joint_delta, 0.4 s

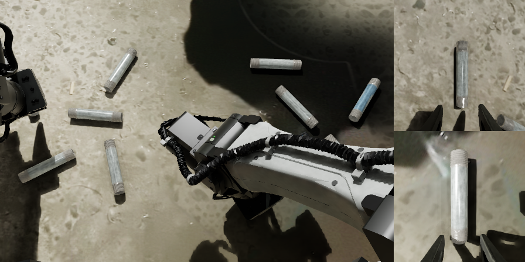R joints 48 94 48 -52 21 110, 190 -107 24, 17 -34 -92, -87 -50 2, 42. L joints 11 89 47 -21 -5 -12, 337 310 55, 43 17 -89, 40 -92 2, 42. Camera 7 -1 682, 40 0 -92, 0 -100 0

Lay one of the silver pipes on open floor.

R501502494519497501499 L500500500500500500501
